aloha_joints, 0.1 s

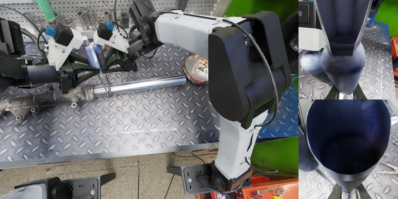R joints 23 122 89 -39 -63 -58, 351 84 119, -22 88 -43, 97 16 -17, 22. L joints 4 83 53 -33 62 52, 310 104 177, 28 -86 -42, -93 -36 12, 21. Camera 59 0 552, 37 -8 -93, -10 -99 5
[0.076, 1.447, 0.931, -0.580, 1.084, 0.906, 0.23, 0.407, 2.128, 1.560, -0.674, -1.105, -1.021, 0.24]

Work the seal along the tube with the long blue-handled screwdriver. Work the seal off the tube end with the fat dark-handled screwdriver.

[0.064, 1.460, 0.939, -0.585, 1.087, 0.917, 0.00, 0.409, 2.145, 1.585, -0.696, -1.113, -1.034, 0.00]
